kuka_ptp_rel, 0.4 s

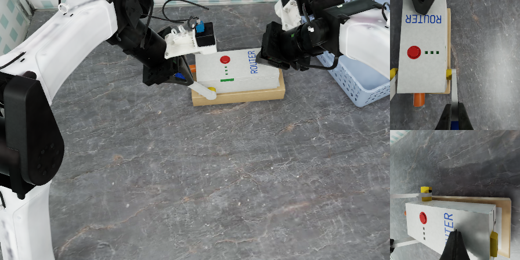R joints 21 127 102 -32 -24 30, 494 -49 101, 33 54 -77, 6 -83 -56, 0. L joints -16 125 110 -64 29 67, 427 100 125, 3 -52 -86, -100 -10 3, 9. Camera -1 5 713, 47 11 -88, 6 -99 -9

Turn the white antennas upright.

L: PTP_REL {A1 -1.88, A2 1.69, A3 3.99, A4 -1.98, A5 -1.89, A6 -1.71}
L: GRIP(6.1)
